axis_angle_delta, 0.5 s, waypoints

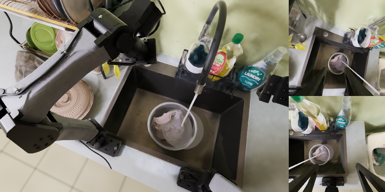R 274 -274 519, 47 -1 -88, -2 -100 0, 92. L 293 121 481, 52 -13 -85, 25 -92 29, 46. Camera -38 4 907, 41 16 -90, 37 -93 1

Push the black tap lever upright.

left position: 5.4 -9.5 -1.0; rotation: -0.80 -0.24 0.55 39.9; gripper: 0.6
